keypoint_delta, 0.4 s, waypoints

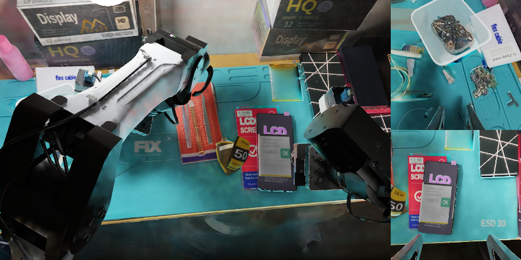R 236 532 150, -1 91 41, 100 -1 4, 77. L -130 600 255, -65 75 9, 13 0 99, 27. Camera 653, 5 94 35, 100 -5 0

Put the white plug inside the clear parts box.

R500500500496500499505500500 L456542500498499505496497496
